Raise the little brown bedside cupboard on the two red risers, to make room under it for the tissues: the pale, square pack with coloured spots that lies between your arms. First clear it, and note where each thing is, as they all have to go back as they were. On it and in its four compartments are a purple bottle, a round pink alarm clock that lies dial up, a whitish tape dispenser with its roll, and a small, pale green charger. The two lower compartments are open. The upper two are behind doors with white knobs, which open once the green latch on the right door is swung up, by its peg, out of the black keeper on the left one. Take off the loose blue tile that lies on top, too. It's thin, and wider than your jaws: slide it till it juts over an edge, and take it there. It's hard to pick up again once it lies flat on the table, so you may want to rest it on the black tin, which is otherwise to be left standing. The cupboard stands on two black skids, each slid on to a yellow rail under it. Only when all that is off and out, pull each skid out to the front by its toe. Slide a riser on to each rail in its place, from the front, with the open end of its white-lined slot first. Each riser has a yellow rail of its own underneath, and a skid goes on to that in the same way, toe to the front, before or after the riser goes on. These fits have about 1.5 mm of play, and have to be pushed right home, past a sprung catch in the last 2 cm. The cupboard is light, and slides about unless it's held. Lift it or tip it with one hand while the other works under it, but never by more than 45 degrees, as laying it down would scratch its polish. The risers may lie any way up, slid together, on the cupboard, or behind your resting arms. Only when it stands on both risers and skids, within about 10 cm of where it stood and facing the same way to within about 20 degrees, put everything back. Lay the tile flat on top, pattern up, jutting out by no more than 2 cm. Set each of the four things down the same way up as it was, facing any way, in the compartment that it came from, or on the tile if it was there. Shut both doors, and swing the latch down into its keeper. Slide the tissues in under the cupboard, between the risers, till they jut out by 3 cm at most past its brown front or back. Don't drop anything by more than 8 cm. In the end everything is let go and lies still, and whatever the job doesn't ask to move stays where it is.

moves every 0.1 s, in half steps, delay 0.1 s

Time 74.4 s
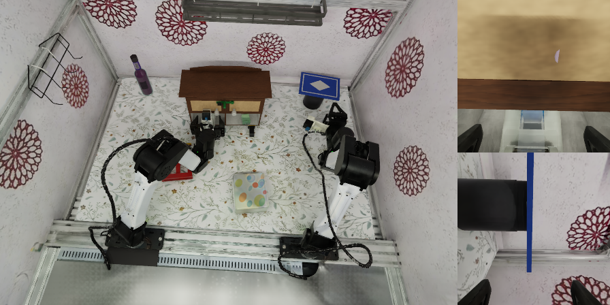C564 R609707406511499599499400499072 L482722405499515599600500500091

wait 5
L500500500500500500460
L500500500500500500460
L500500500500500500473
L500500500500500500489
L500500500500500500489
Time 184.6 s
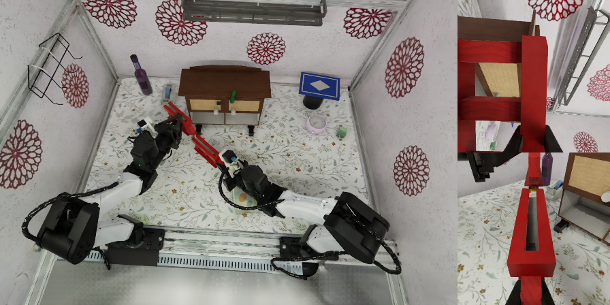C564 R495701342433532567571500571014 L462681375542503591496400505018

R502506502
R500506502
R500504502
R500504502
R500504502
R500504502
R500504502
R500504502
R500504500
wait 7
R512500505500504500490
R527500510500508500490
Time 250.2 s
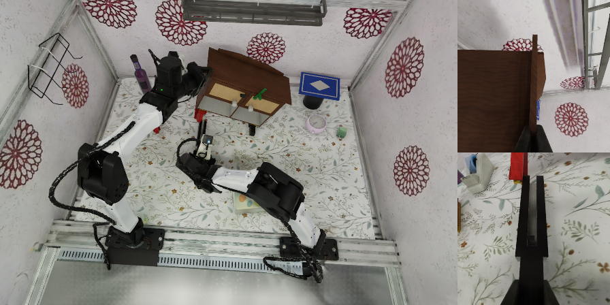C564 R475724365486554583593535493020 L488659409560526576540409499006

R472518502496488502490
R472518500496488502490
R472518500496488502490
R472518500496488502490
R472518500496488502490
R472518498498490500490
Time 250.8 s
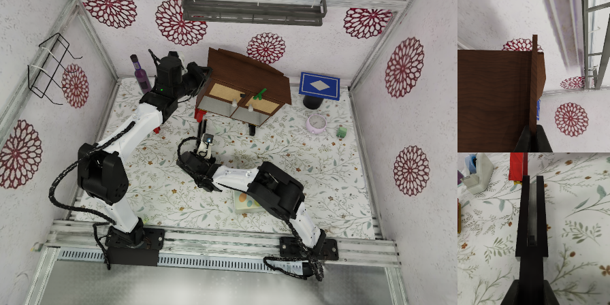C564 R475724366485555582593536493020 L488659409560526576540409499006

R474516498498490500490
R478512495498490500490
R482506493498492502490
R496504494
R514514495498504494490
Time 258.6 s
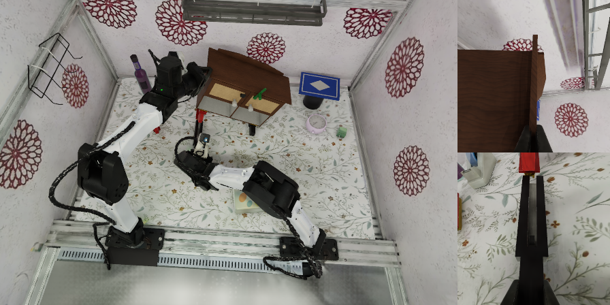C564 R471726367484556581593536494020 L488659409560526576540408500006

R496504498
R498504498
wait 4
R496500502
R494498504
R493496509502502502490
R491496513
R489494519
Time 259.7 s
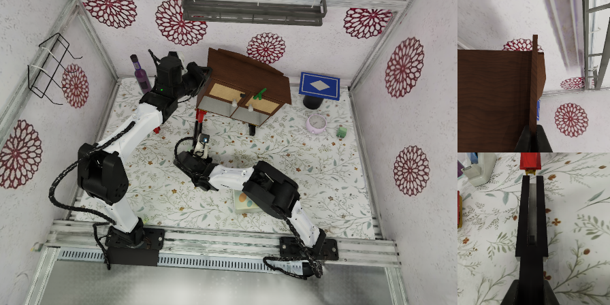C564 R471726366483556581593536495020 L488659409560526576540408500006

R489496523502504504490
R492504527
R496512526
R498516524
R502518524502506498490
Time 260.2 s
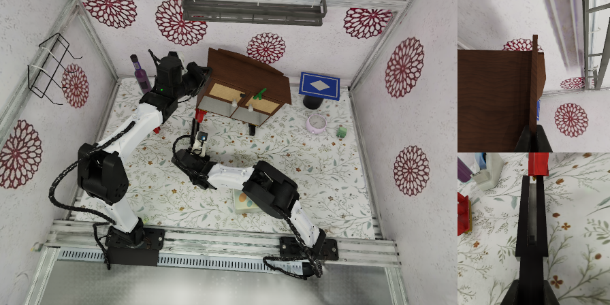C564 R468724367481555581592539495020 L488659409560526576540408500006

R503518522502506498490
R503518522502506498490
R505516520
R505514520
R505514520
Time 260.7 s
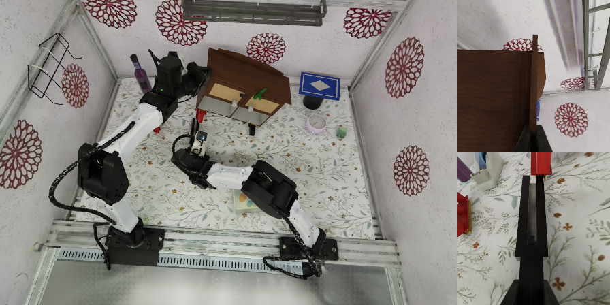C564 R468724368481555581592539495020 L488659409560526576540408500006

R505514520
R507514518
R500500500500500500490
R500500500
hold
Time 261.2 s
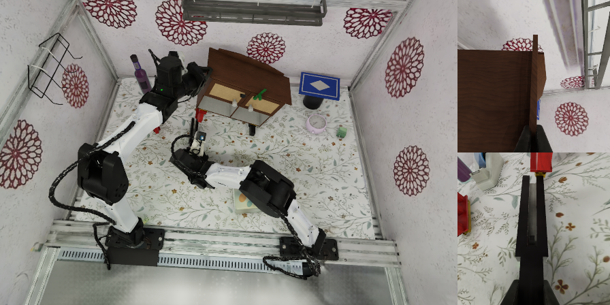C564 R467726369481555582592539495020 L488659409560526576541409499006

hold
R502496496
R501496492
R505496488500498498490
R507498484
R511500485
R515500487498500498490
R511492489
R509488489
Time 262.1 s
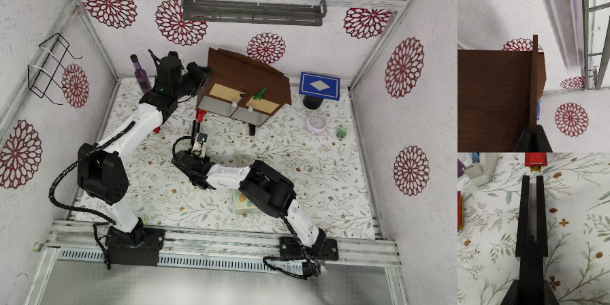C564 R469728368483556581593537494020 L488659409560526576540409499006

R507486489
R505484488
R501478490
R499478490
R499478490
R499478490
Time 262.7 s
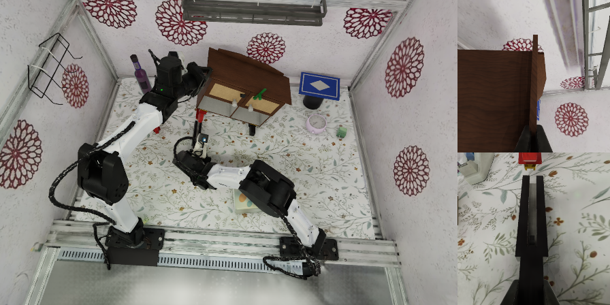C564 R470729368484557581593536494020 L488659409560526576540409499006

R497476492
R494474494
R494480496
R496492496
R500502498
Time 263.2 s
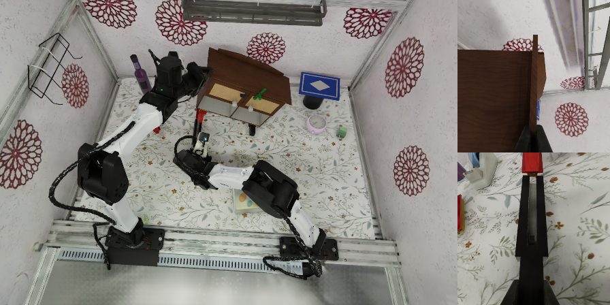C564 R470726368482556581592538494020 L488659409560526576540409499006

R500508498
R500508498
R500506498
R500506498
R500506498
R500506498
R500506498
R500506498
R500504498
R500504498
R500504498
R500504498
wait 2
R500500494
R503496490
R501498488
R501498488500498498490
R498494498
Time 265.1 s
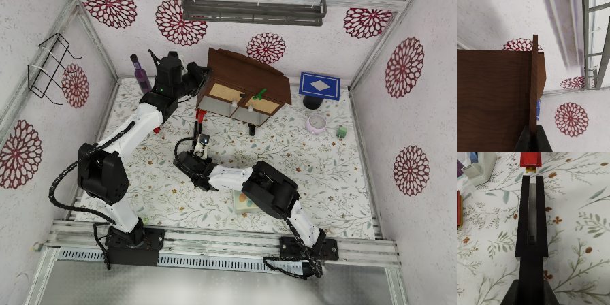C564 R470727366482556581593537494020 L488660409560526576540409499006

R498492506
R497490512502502502490
R497490514
R497490514
R497490514
R495488512
R495490512
R495490510
R495490512
R495492510
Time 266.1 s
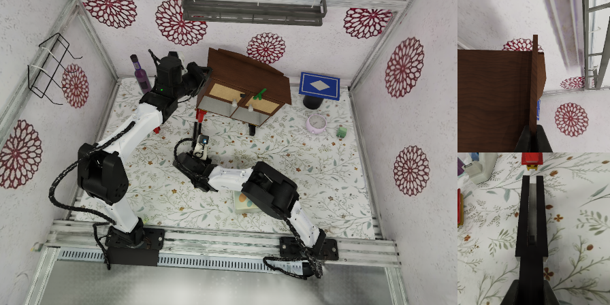C564 R470727366482556581593537495020 L488660409560526576540409499006

R498498506
R504504504
R506508504
R506508502
R504508502
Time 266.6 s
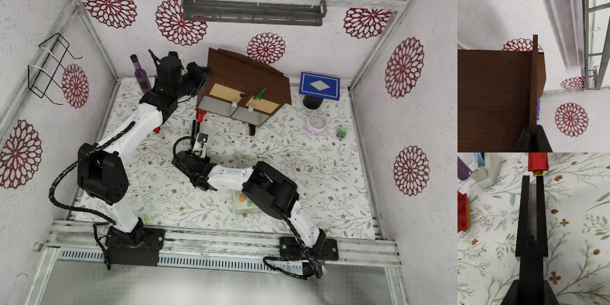C564 R469725366481555581592539495020 L488660409560526576540409499006

R504508500
R502506500
hold
hold
hold
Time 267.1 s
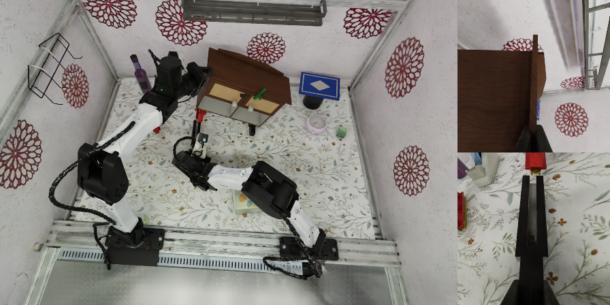C564 R469726367482556581593537495020 L488660409560526576540409499006

R502500502
R504500504
R504500504
R504502504
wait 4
R498498502
R499494508500502502490
R499496508
R497496512
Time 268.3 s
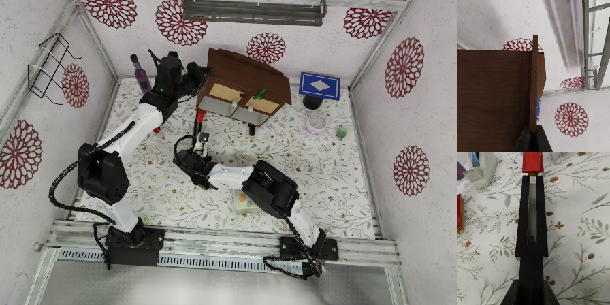C564 R470726368483556581593537494020 L488660409560526576540409499006

R495494514
R493496518502502504490
R495498522
R497498522
R500500500500500500490
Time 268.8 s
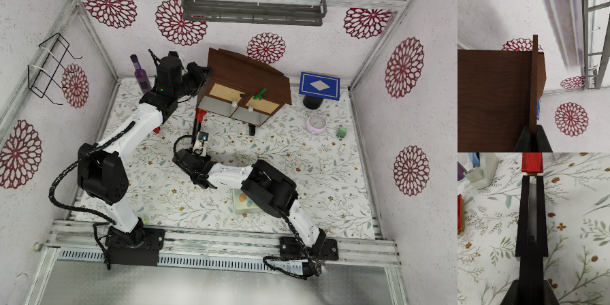C564 R469726368483556581593537494020 L488659409560526576541409499006

R500500500
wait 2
R502500496
R501498492500498500490
R503500488
R503500484
R499494488
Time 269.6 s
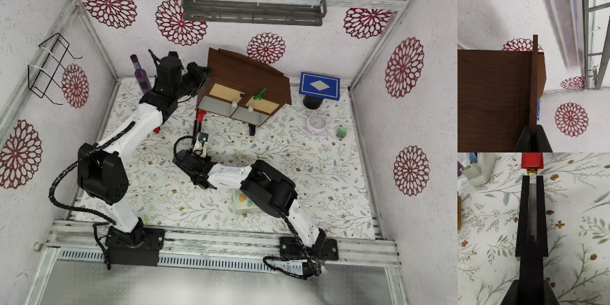C564 R470728368483557581593536494020 L488660409560526576540409499006

R495486492
R496482494
R496482494
R496482494
R496482496
R494480496
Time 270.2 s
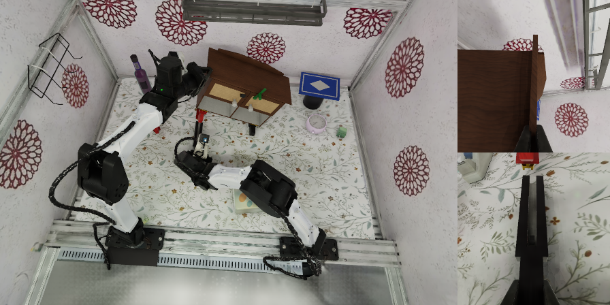C564 R471729367484557580594535494020 L488660409560526576540408500006

R494480496
R494482496
R496486498
R500494500
hold
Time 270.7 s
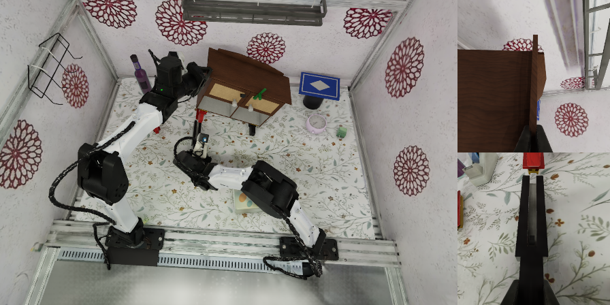C564 R470727367482556581593536495020 L488660409560526576540408500006

R502504500
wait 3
R500498506
R501494510500502502490
R499494514
R497494518502504504490
R495494522
R494496526
R494500528
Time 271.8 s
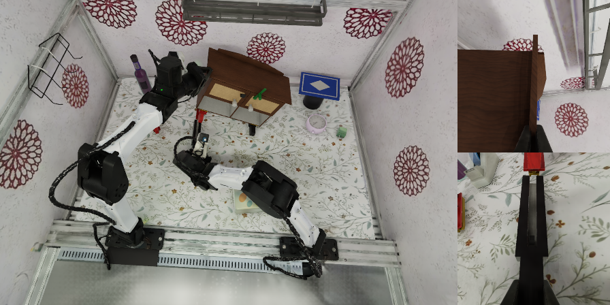C564 R470726367482555581593538495020 L488660409560526576540408500006

R496506526500504502490
R499510522
R501512522
R501514522
R501514522
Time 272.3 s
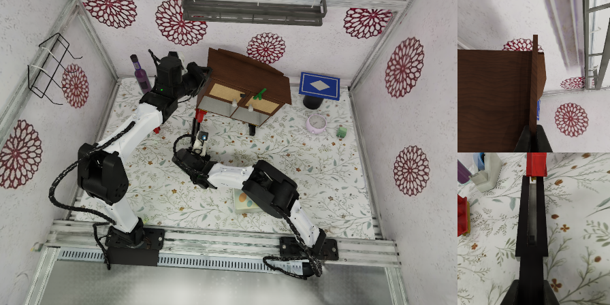C564 R469724368481555582592539495020 L488660409560526576540408500006

R501514522
R503514520
R500500500500500500490
R500500500
hold
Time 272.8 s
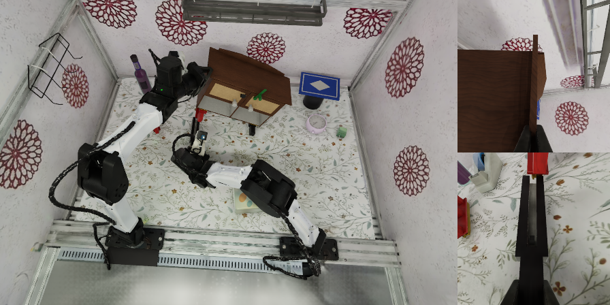C564 R468725369482555582592539494020 L488659409561526575541409498006

hold
R502500496
R503500492
R503500488
R505500482498498498490
R507502482
R511506481
R513508481498498496490
R513506483
R511502485
R509498485
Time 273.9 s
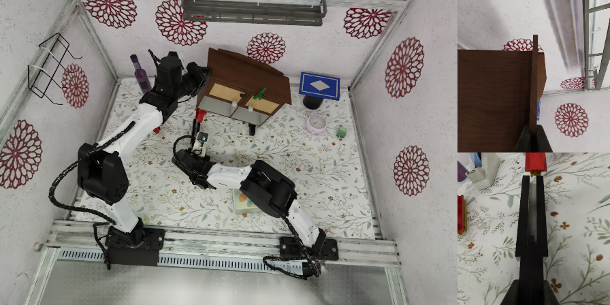C564 R469726368482555581592539494020 L488660409560526576540409500006

R509498485
R509498485
R507498486
R505494488
R501488490
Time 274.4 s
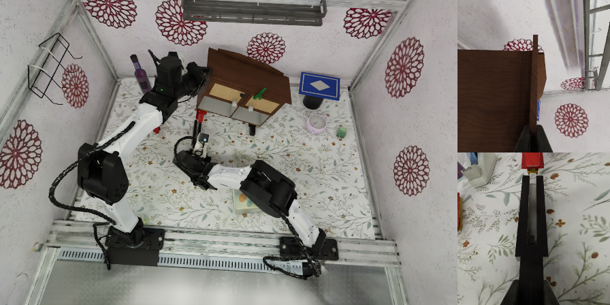C564 R470728368483556581592538494020 L487660409559526576540408500006

R497486492
R496488494
R496496494
R498504494
R500504496
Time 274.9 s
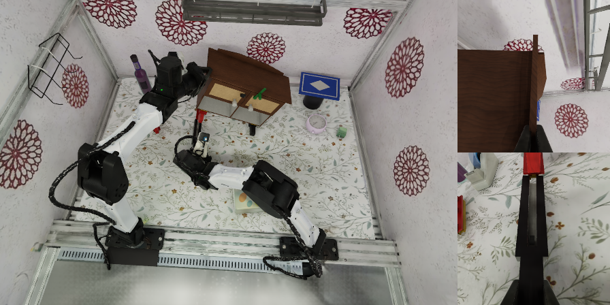C564 R470726368482555581592538494020 L487660409559526576540408500006

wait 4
R498500504
R497500508500502502490
R497500514
R495500518
R491500523502504504490
R490502525
R494508524
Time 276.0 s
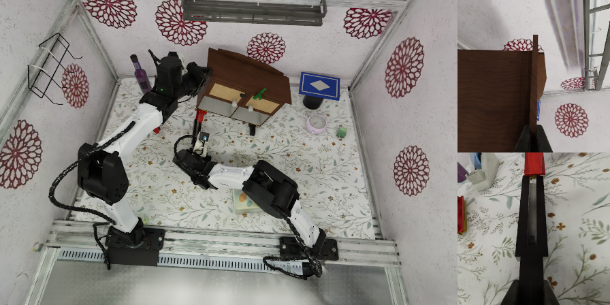C564 R470725368482555581592539494020 L488660409560526576540408500006

R498514526
R498516526
R500514524
R499514522
R499514522
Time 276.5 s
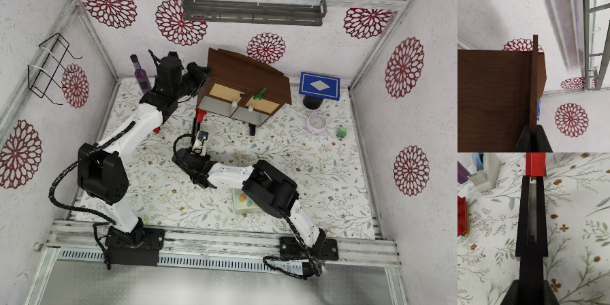C564 R469725368482555581592539494020 L488660409560526576540408500006

R499514522
R499514522
R501514520
R503512516
R500500500500500500490 L496500502
R500500500 L496500502
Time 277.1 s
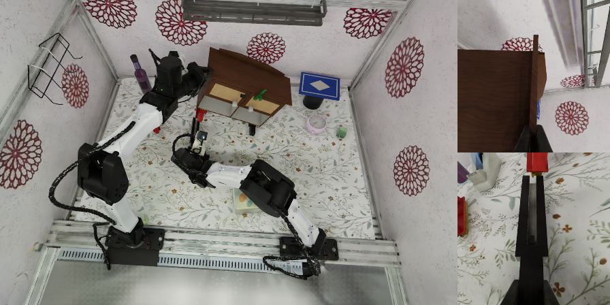C564 R468726369482555581592539494020 L488659409561526575541409498006

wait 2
R502500498
R502500494
R503500490500498498490
R503500486
R507502484
R511504483498498496490
R513504485
R513500489
R511498489
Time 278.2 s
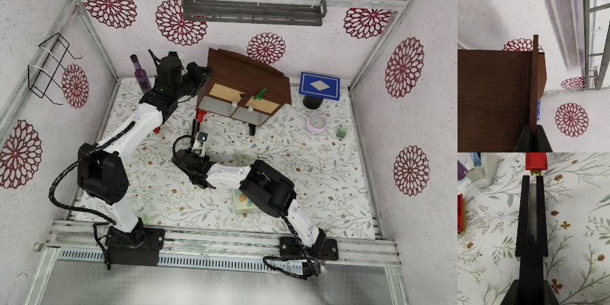C564 R468727369482556581592538494020 L488660409560526576540409500006

R507494489
R505492488
R503492488
R503490488
R497482492
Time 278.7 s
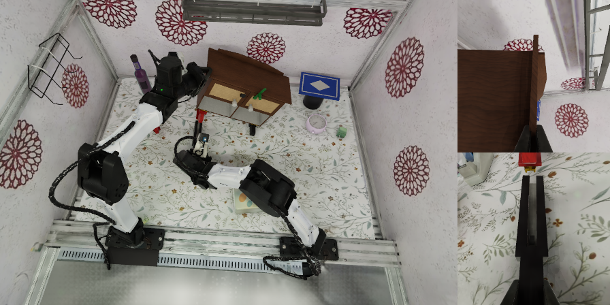C564 R470729368484557581593536493020 L487660409559526576540408500006

R496482494
R496488496
R498496498
hold
hold
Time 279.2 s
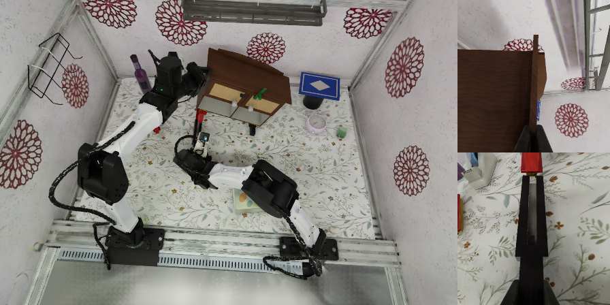C564 R470726368482556581592538494020 L487660409560526576540408500006

hold
R498500504
R497498508500502502490
R495498512
R493498516
R489498519502502504490
R490500525
R492504525
R492506527502504502490
R493512520
R493514518
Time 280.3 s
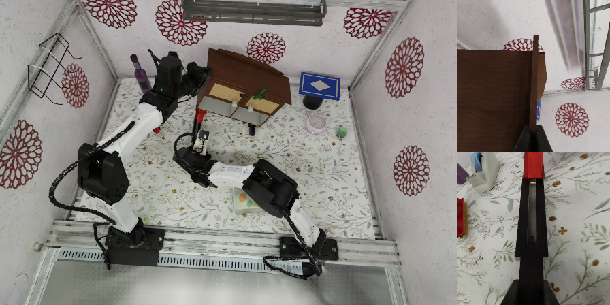C564 R469725369482555581592539494020 L488660409560526576541409500006

R495514516
R495514516
R497512514
R498510506
R498508500
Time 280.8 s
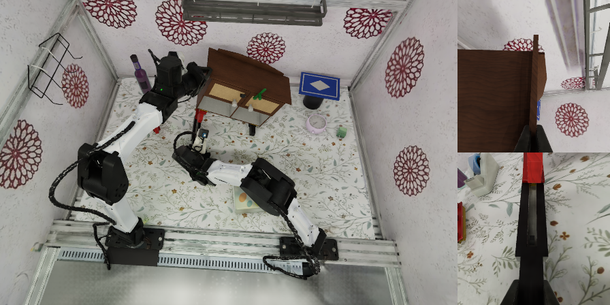C564 R469725372483555582592539493020 L488660409560526576541409500006

R498508496
R498506496
R498506496
R498506496
R500506496
R500504496
R500504498
R500504498
R502504498
R500504498
R500504498
R500504498
R502504498
R500504498
R502504498
R500504498
R500504498
R500504498
R502504504498500500507
R503504510
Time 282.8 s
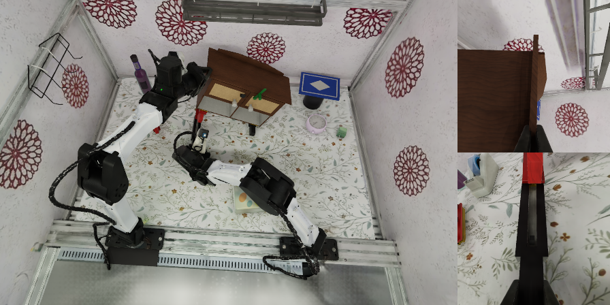C564 R469726372483554582592539493020 L488660409560526576541409500006

R501504522498496498500
R500504532498492498500
R501502542498490496500
R501502546498490496500
R499500548498490498500
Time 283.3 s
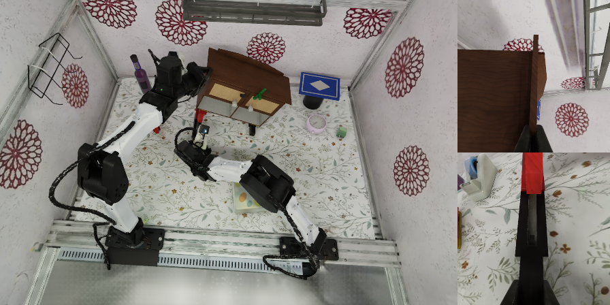C564 R470726376483555582592539493020 L488660409560526576541409500006

R499500546498490498500
R501496548498492498500
R503494550500494500500
R503492550
R505492550
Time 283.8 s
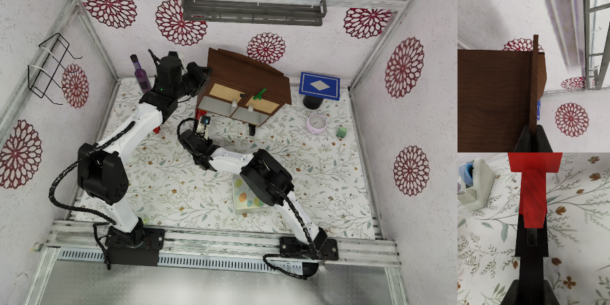C564 R470726387481556581592538495020 L488660409560526576541409500006

R502492536
R502490530502496498500
R502490528
R500490532
R502490532
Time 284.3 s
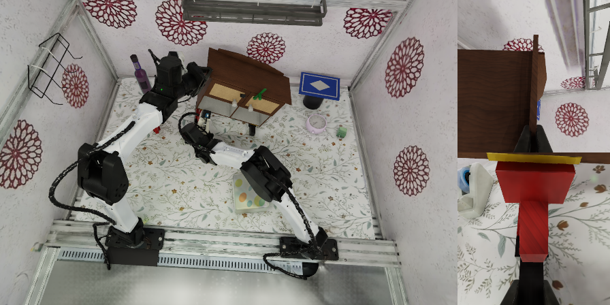C564 R471727393481557580593537496020 L488660409560526576541409500006

R502490524
R501490522
R502490524
R500490524
R499490522
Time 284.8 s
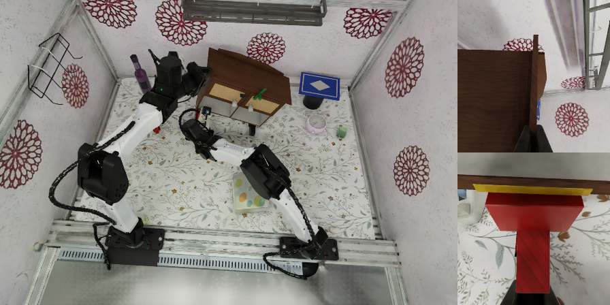C564 R471727396481557580593537496020 L488660409560526576541409500006

R502490524
R501488522
R503488522
R503488520504498504500
R503488520504498504500
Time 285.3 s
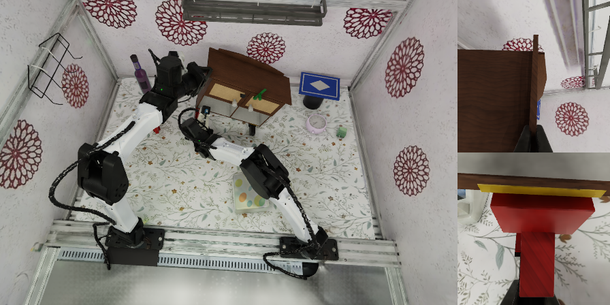C564 R471727397481558579593536496020 L488659409560526576541409499006

R503488520504498504500
R503488520504498504500
R503488520504500504500
R503488518504500504500
R503488518504500504500
R503488518506500504500
R503488522506500504500
R504488524506500504500
R504488530506500504500
R504488534504500504500
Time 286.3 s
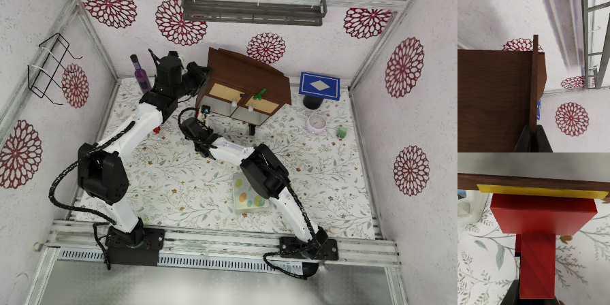C564 R470727397481558579593536497020 L488659409560526576541409499006

R506488534504500504500
R508490534504500504500 L502504498
R510490533504502504500 L504504496
R512490531506502504500 L504504496
R512492529506502504500 L504506496
